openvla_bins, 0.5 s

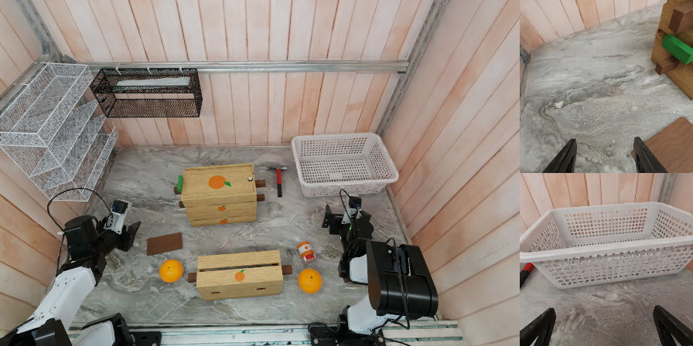R 273 118 917, 4 -60 80, 100 6 -1, 94. L -405 154 864, 14 -32 94, 94 33 -3, 50. Camera 882, 0 -63 -77

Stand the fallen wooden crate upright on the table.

128 128 128 128 128 128 255 167 156 84 90 150 202 137
